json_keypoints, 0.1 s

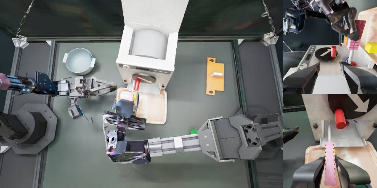R 98 55 79, 78 -14 -61, -17 -99 1, 18. L 148 115 141, 4 -100 0, 1 0 -100, 39. Camera -5 0 703, 22 2 -98, 1 -100 -1
{"right": {"points": [4.8, 71.4, 152.2, 101.7, 73.1, 78.9, 95.2, 36.0, 79.1]}, "left": {"points": [144.1, 234.6, 140.7, 148.8, 114.7, 111.2, 148.0, 114.7, 170.1]}}

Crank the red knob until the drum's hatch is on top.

{"right": {"points": [10.9, 69.3, 157.2, 106.1, 61.7, 83.8, 102.4, 42.0, 83.7]}, "left": {"points": [144.1, 234.7, 140.7, 148.8, 114.8, 110.8, 147.9, 114.7, 170.4]}}
